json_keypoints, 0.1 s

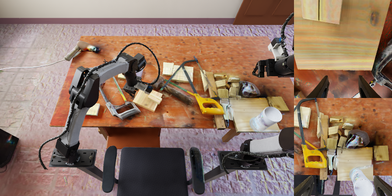R 282 -443 303, 46 0 -89, 2 -100 1, 93. L 355 121 41, -5 -9 -100, -93 38 1, 47. Camera -194 34 858, 53 2 -85, 2 -100 -1
{"right": {"points": [227.0, -442.9, 409.8, 280.9, -386.5, 302.5, 282.8, -499.6, 303.7]}, "left": {"points": [360.9, 130.9, 160.8, 324.2, 133.3, 41.7, 386.4, 107.9, 41.0]}}

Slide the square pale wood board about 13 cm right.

{"right": {"points": [243.1, -413.9, 386.7, 291.1, -356.2, 277.3, 296.8, -469.3, 278.7]}, "left": {"points": [361.3, 133.1, 141.0, 325.2, 138.3, 22.0, 386.1, 113.2, 20.7]}}
